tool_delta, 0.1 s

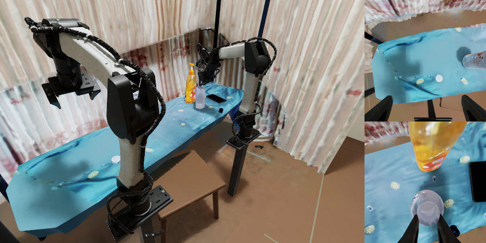R 128 385 1105, -28 85 45, 85 0 53, 25. L -351 246 538, -33 86 39, 75 -1 66, 94. Camera 1017, 0 52 86, 100 0 0

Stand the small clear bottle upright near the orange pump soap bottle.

R515515507497507505475 L500500500
